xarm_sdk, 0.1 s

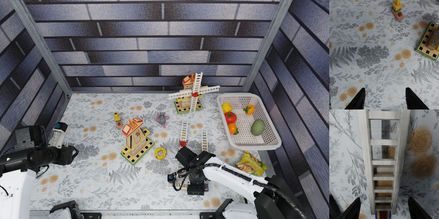R 135 -185 35, 0 1 -100, 100 -4 0, 66. L 218 323 206, 56 -10 -82, -18 -98 0, 57. Camera -120 -59 874, 64 0 -77, 0 -100 0
right.set_servo_cartesian([135.0, -185.2, 34.7, 179.8, -0.3, 87.9])
right.set_gripper_position(600)
left.set_servo_cartesian([217.9, 322.6, 206.1, 180.0, -34.8, -10.5])
left.set_gripper_position(522)

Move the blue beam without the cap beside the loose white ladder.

right.set_servo_cartesian([135.0, -184.9, 34.7, 179.8, -0.4, 88.0])
right.set_gripper_position(565)
left.set_servo_cartesian([217.9, 322.5, 206.2, 180.1, -34.9, -10.6])
left.set_gripper_position(521)
